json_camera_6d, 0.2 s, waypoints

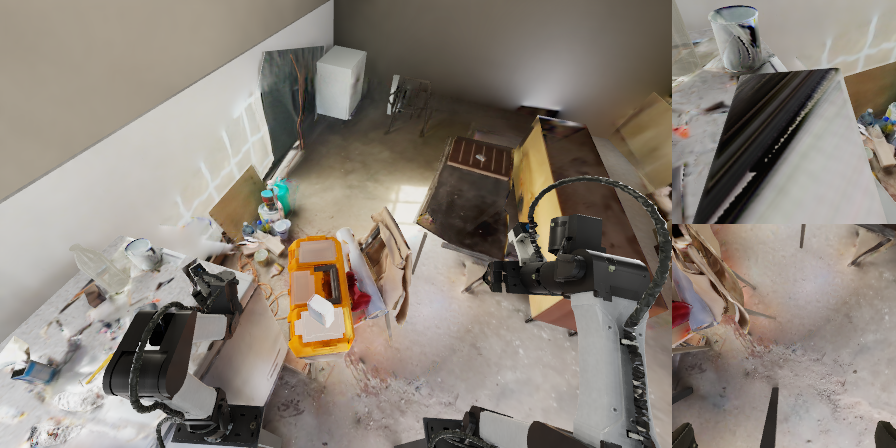R 392 125 623, 2 22 98, 100 4 -3, 93. L -409 185 854, -70 -25 66, 67 -55 50, 56. Camera 865, 1 -66 -75
{"right": {"position": [0.392, 0.125, 0.623], "rotation": [0.043, -0.975, 0.218, 0.999, 0.037, -0.032], "gripper": 0.093}, "left": {"position": [-0.409, 0.185, 0.854], "rotation": [-0.236, -0.800, -0.552, 0.671, -0.545, 0.503], "gripper": 0.056}}

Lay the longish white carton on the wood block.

{"right": {"position": [0.391, 0.125, 0.623], "rotation": [0.043, -0.975, 0.219, 0.999, 0.037, -0.031], "gripper": 0.093}, "left": {"position": [-0.409, 0.196, 0.857], "rotation": [-0.229, -0.808, -0.543, 0.671, -0.535, 0.514], "gripper": 0.086}}
